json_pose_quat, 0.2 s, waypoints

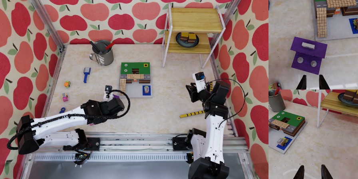R 260 -288 215, 80 37 -47, 41 -91 0, 28. L 185 137 152, 64 -6 -77, -10 -99 -1, 22. Camera -177 -2 968, 48 1 -87, 0 -100 -1
{"right": {"position": [0.260, -0.288, 0.215], "rotation": [0.109, -0.839, -0.181, -0.502], "gripper": 0.028}, "left": {"position": [0.185, 0.137, 0.152], "rotation": [0.015, 0.939, -0.048, 0.341], "gripper": 0.022}}

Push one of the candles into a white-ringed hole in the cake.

{"right": {"position": [0.260, -0.287, 0.215]}, "left": {"position": [0.196, 0.129, 0.134], "rotation": [0.028, 0.935, -0.047, 0.350]}}
